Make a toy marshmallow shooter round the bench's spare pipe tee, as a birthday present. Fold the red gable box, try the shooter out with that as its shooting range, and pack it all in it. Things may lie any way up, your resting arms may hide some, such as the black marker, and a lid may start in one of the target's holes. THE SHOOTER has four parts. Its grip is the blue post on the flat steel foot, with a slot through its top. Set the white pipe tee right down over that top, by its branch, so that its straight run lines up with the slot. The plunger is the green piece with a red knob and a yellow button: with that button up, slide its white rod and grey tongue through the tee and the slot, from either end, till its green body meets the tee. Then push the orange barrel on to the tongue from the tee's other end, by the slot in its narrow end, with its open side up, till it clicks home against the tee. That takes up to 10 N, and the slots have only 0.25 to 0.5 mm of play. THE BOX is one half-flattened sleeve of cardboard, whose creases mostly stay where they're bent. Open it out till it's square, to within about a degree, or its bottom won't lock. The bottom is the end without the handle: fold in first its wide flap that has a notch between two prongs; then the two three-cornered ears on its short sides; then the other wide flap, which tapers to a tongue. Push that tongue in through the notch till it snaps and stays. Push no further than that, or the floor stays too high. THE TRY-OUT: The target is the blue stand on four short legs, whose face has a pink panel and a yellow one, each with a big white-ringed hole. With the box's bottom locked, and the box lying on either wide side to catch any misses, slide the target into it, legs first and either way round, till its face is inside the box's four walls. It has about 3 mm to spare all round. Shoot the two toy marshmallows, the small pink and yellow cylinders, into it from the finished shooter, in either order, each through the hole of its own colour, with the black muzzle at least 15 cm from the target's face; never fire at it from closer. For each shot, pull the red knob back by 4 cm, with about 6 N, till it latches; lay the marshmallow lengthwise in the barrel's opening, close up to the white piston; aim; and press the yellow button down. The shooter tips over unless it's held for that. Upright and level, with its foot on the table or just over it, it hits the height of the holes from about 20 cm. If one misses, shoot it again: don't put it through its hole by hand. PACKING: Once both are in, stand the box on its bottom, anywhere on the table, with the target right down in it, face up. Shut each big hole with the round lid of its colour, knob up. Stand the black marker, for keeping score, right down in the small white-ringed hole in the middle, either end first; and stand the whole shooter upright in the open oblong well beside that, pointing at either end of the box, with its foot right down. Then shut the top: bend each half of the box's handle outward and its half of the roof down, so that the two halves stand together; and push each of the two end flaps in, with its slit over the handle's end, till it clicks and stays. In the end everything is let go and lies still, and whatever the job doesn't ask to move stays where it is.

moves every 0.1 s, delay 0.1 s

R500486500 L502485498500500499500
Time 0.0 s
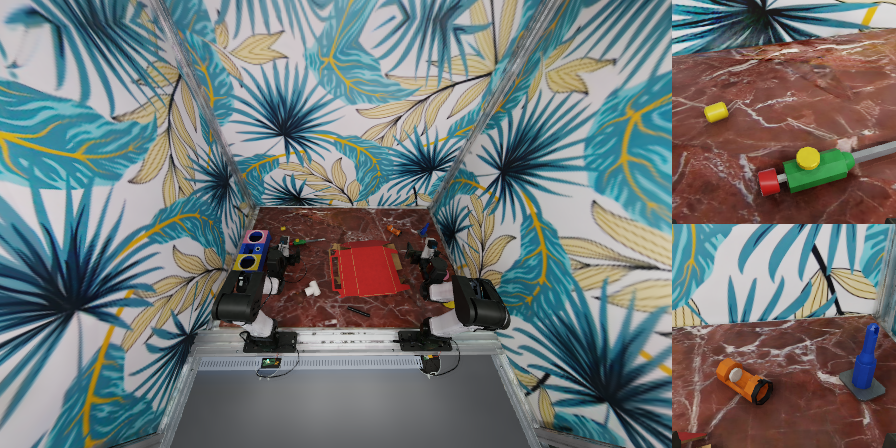C551 R601690373506513599600504493093 L445701375506533594599508491092

R500472499 L504470497499500498500
R496471497496497504500 L515471490498500490500
R493479496491494507500 L527481484495500484500
R489501493483490512500 L534504476490500479500
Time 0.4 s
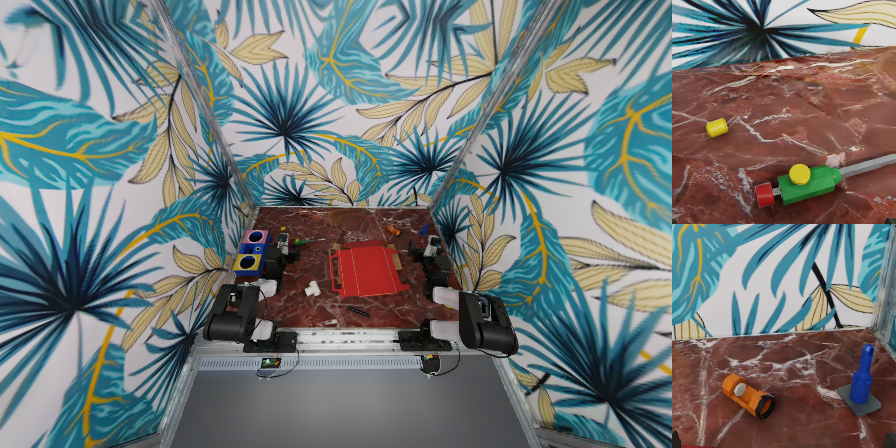C551 R601681371505511599600505494093 L448692374509531595599504490092

R485516489477487515500 L533514472486499477500
R482518487476486517500 L530514471487497475487
R479514486476485518500 L529512471487496475487
R478510484477484518486 L529510471488496475481
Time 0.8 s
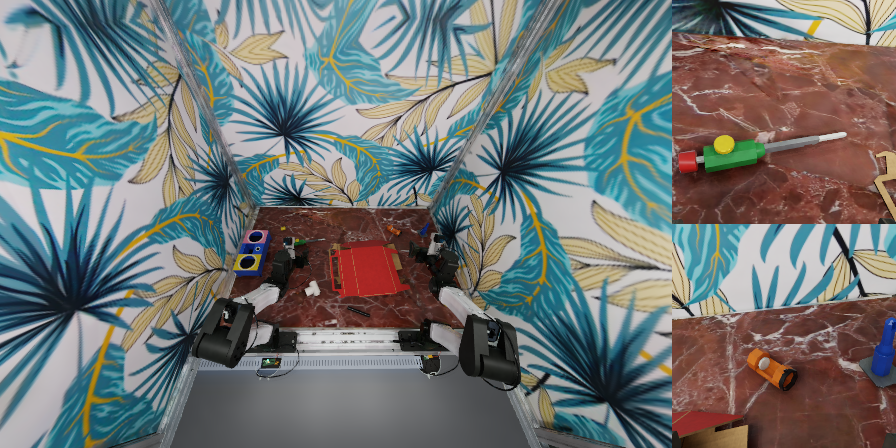C551 R599682368494528596599515502093 L461693366519538591597481487083

R477508483478484519486 L529509472488496475488
R476507481478484519483 L528509472488495474482
R475505481479484519490 L528508473488495474488
R476502481479484519485 L528508473489495475483
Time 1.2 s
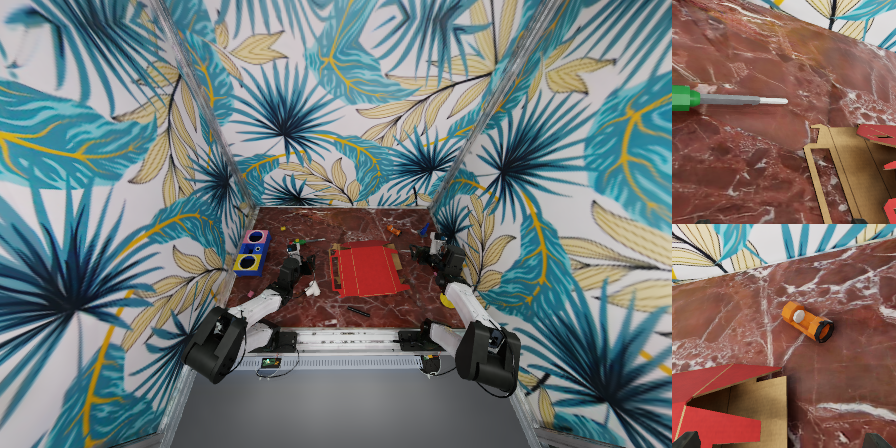C551 R595684364477545586594532509072 L473695357530541586590457489059

R476502480479484519490 L528506474489495475489
R476503479479484519485 L528505475490494475493
R476502478480484518489 L527503476490494475500
R480500483486487514494 L516500485493494481500
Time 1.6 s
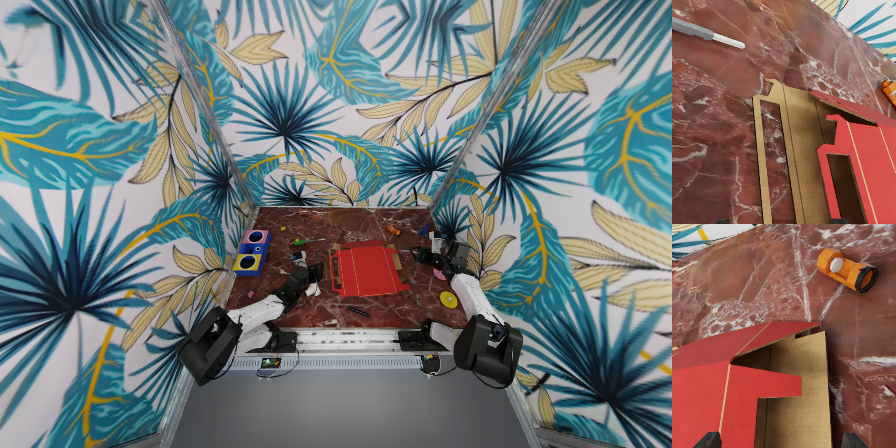C551 R591685360459556572586549511053 L484698348540543581577437495045

R482498484488488512494 L513498489495493482500
R483497485490488512494 L513497491496494483500
R485495488490489511500 L516498488496495484500
R487494490493491510500 L511499492497496487500
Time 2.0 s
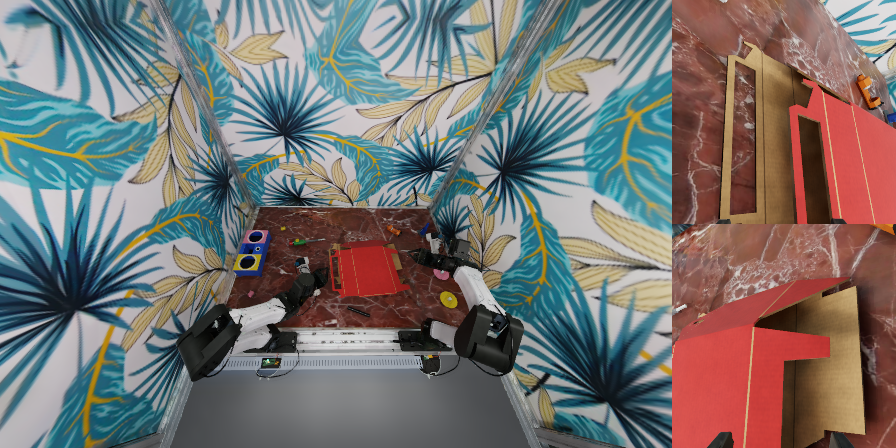C551 R587687356447560560579560510045 L491699342546542579566425502045

R486493488492490511500 L504497497498495491500
R486493487491490512500 L499498501500495495500
R486492488490490512500 L498498502500497497500
R487492490493492510500 L498498502501498498500
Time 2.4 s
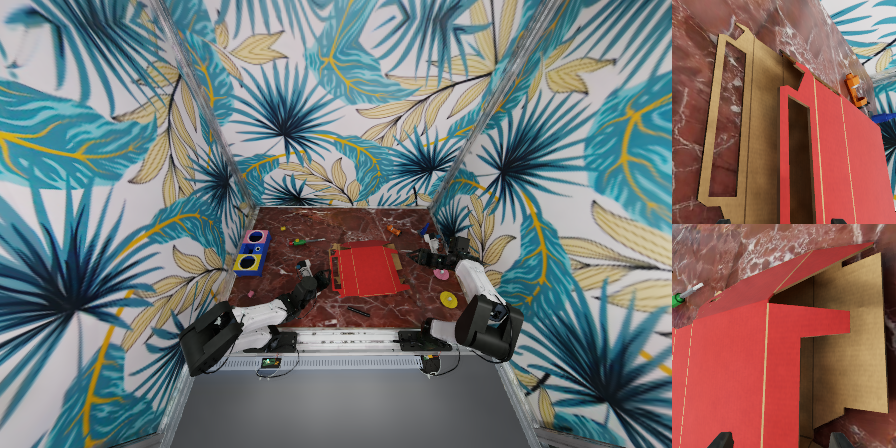C551 R585687354438561550573567509045 L493699340547540578559420505045

R487491489494492509500 L498499501
R488491490494492510500
R488491490493492511500
R488492490492492512500 L498500501
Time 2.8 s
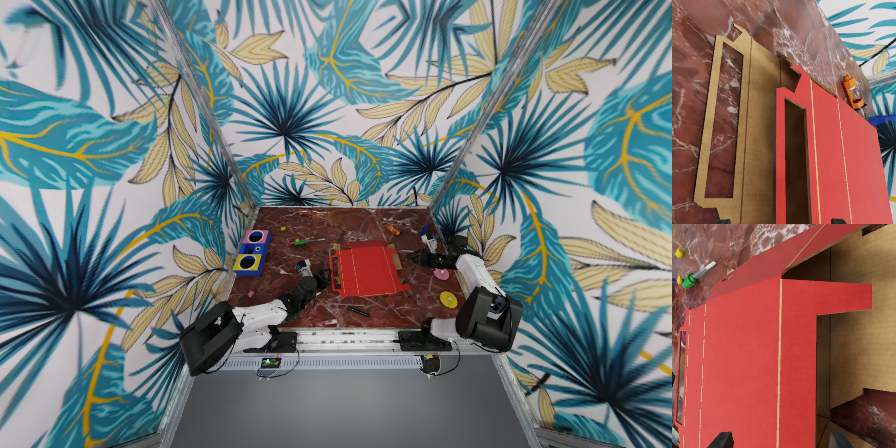C551 R583687351432560541569572508045 L493698341547539579559419505045

R489491491494494510500 L498500501
R491490494497495508500 L498500501
R493489496499497506500 L498501501
R494489498500498505500 L498500501
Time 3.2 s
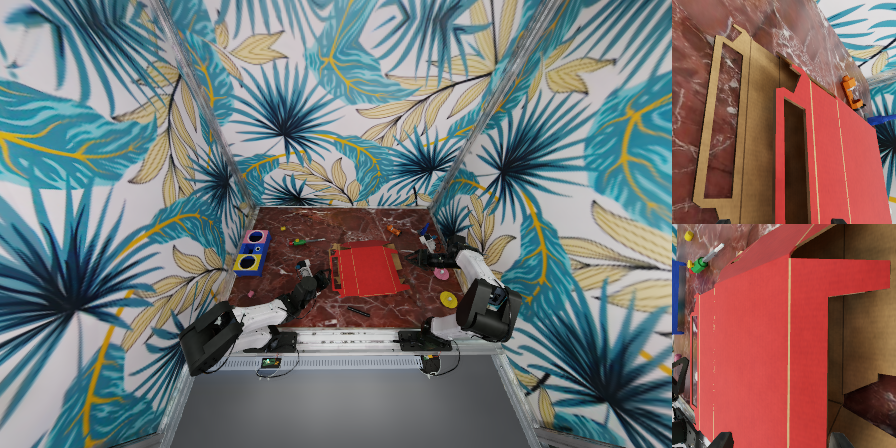C551 R581688350427559535565576506045 L493698341547539579558419505045

R495490499500498505500 L498501501
R495491499501498505500
R495490500501498505500
R495491500501499505500
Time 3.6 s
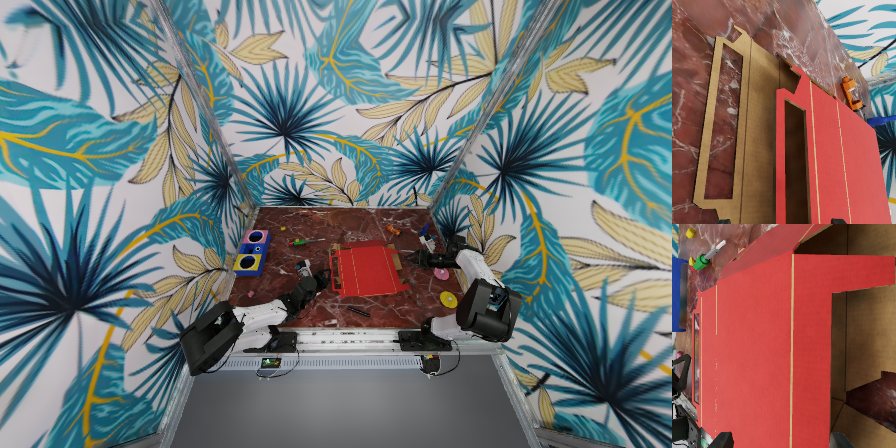C551 R581687349427559534564576507045 L493698341547539579558419505045

R496491500500499504500
R496491500500499504500
R496491500500499504500
R496491500500499504500
R496491500500499504500
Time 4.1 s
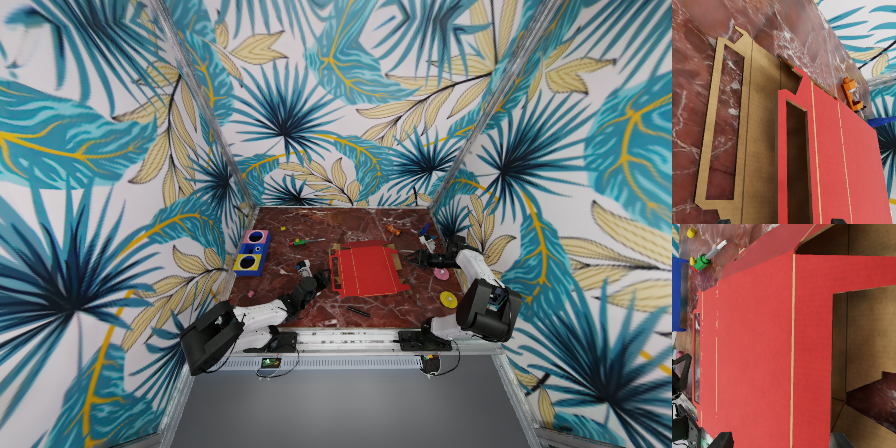C551 R581687349427559534564576507045 L493699341547539579558419505045

R496492500500499504500
R497495500500499503500
R498498499
hold
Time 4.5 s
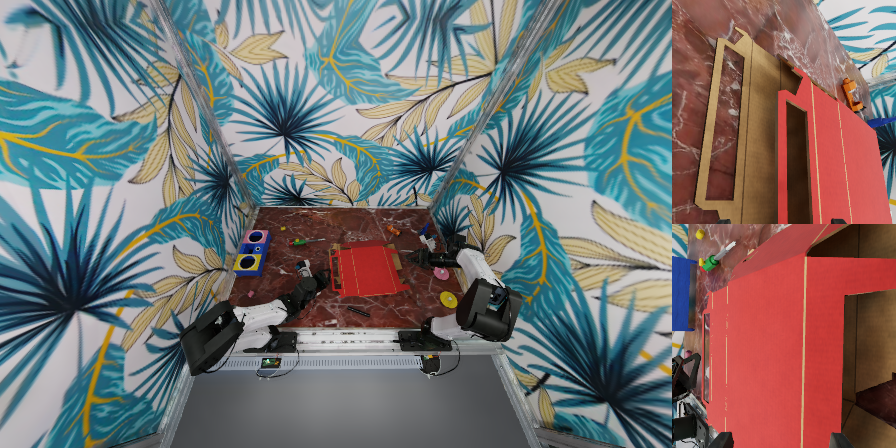C551 R581685349425557534562578507045 L493699341547539579558419505045

hold
hold
R495510502 L503504507
R491521504 L507507515
R488532505 L510508521
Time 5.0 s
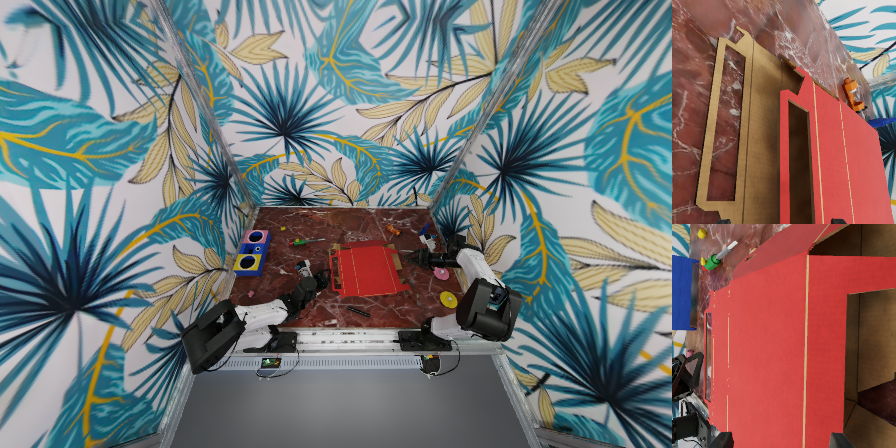C551 R580686350425556534562578508045 L493701341546540579559420507045

R486538505499501501500 L515500525502502498500
R487537508 L520490525505503495500
R488532510501503500500 L521488523506504495500
R492523510501503500500 L517488516505504496500
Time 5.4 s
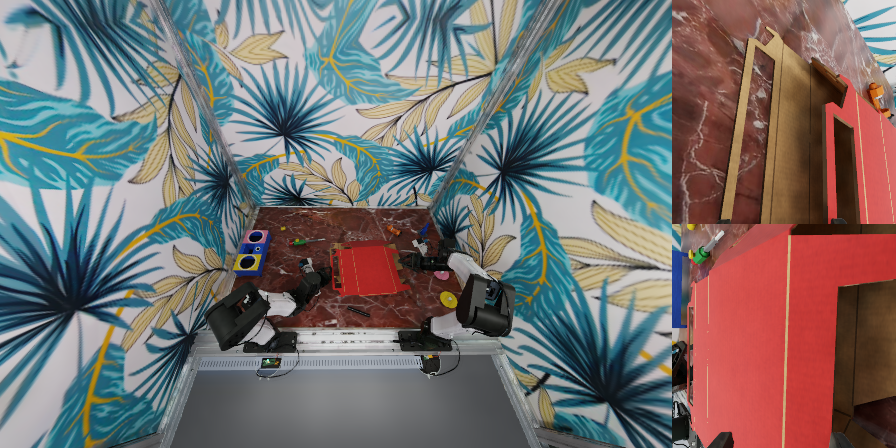C551 R575696350423556532561579507045 L494707347543544579560421511045

R491518510501503499500 L515490515505504497500
R491515510 L514491515504503498500
R489516507 L514494515503503499500
R493514505 L511492511503503499500
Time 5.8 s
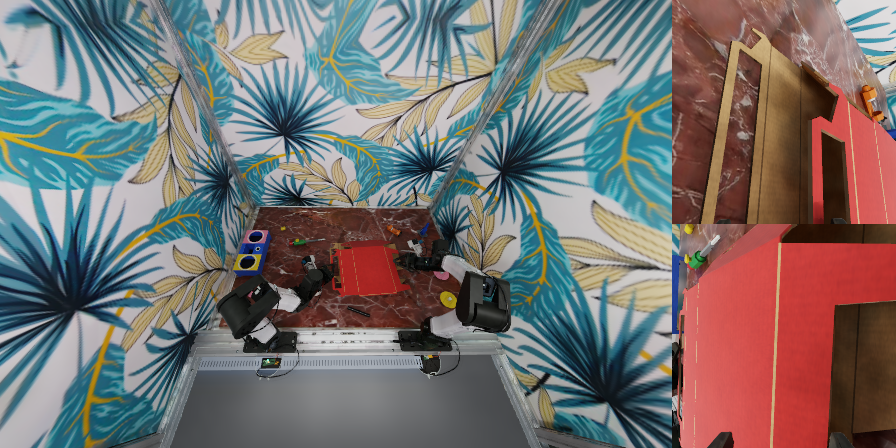C551 R572700353423555533560580509045 L497707351545542579559420509045

R495513504499503499500 L509491508503503499500
R496513503499503498500 L507492505503503499500
R494515502498502498500 L506493505503503500500
R494515502498502498500 L506493505503502500500
